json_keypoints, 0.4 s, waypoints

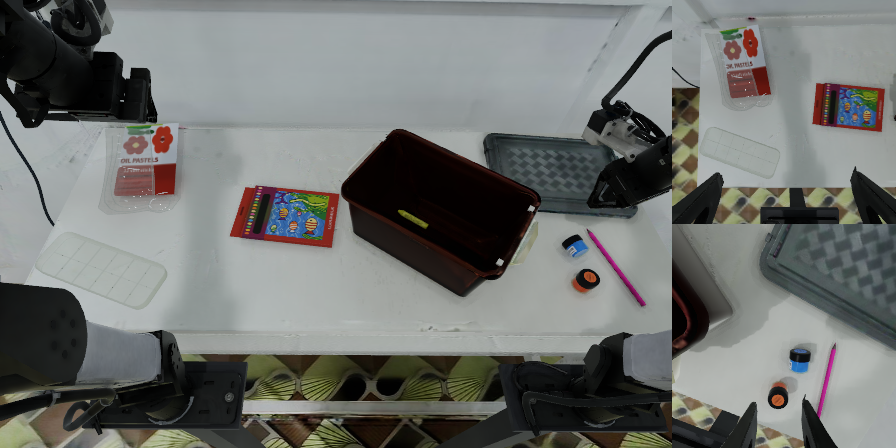R 272 -355 160, 24 13 -96, 40 -92 -2, 29. L 267 350 320, 48 0 -88, -2 -100 -1, 92. Camera -130 75 654, 58 -1 -82, 0 -100 2
{"right": {"points": [243.5, -370.7, 275.7, 262.4, -332.8, 160.8, 282.0, -378.0, 159.6]}, "left": {"points": [210.1, 350.2, 425.9, 266.4, 293.9, 320.2, 268.4, 405.7, 320.8]}}

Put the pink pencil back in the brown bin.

{"right": {"points": [213.8, -461.3, 191.4, 235.0, -428.9, 75.1, 248.1, -477.4, 74.8]}, "left": {"points": [210.1, 350.2, 426.1, 266.5, 293.9, 320.4, 268.3, 405.7, 320.9]}}
